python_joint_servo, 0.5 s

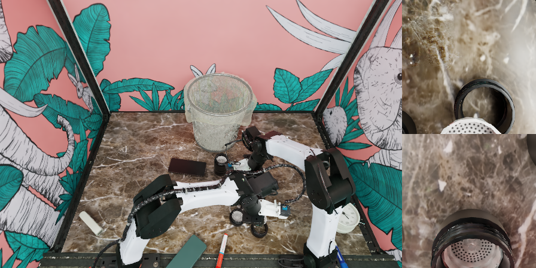R joints 25 112 80 -54 -9 -74, 331 -126 49, -1 17 -99, 99 15 1, 32. L joints -72 115 89 -41 12 33, 143 -142 89, -6 -42 -90, -98 22 -3, 43. Camera -141 64 890, 64 0 -77, 1 -100 0
right.servo_j([0.437, 1.957, 1.389, -0.942, -0.154, -1.296])
right.gripper.move(0.032)
left.servo_j([-1.258, 2.009, 1.547, -0.724, 0.210, 0.570])
left.gripper.move(0.043)

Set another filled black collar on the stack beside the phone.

right.servo_j([0.439, 1.969, 1.390, -0.933, -0.155, -1.303])
right.gripper.move(0.026)
left.servo_j([-1.256, 2.024, 1.547, -0.740, 0.241, 0.585])
left.gripper.move(0.000)
